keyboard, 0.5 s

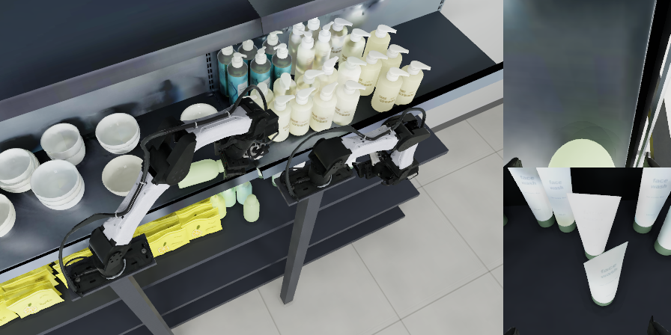R 443 1461 962, -42 52 74, 89 7 45, 79. L -85 1081 698, -39 92 4, 33 19 -93, 75. Camera 1116, 0 84 54, 100 0 0

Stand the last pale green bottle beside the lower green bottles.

R> d7 r8 s12 L> x1
